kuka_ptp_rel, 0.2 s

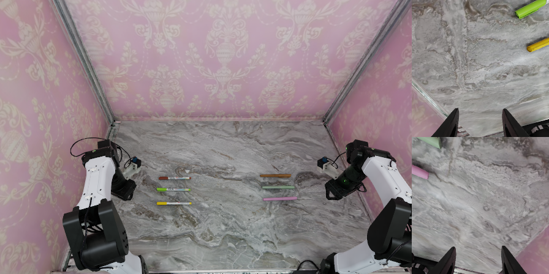R joints -18 92 72 -70 0 -43, 266 -392 108, 0 -1 -100, 43 -90 1, 49. L joints 18 93 73 -70 0 45, 271 390 108, 1 0 -100, -44 -90 0, 48. Camera -93 111 891, 63 -3 -78, -2 -100 2

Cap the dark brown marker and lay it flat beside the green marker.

END
